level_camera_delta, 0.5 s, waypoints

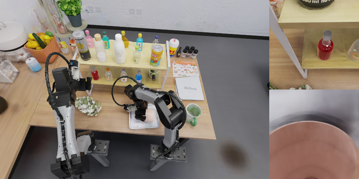R 85 882 408, 28 96 -6, 18 1 98, 92. L -264 620 484, 5 54 84, 100 1 -6, 93. Camera 932, 2 83 56, 100 -3 0

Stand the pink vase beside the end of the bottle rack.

R508499500499498493501 L500500500
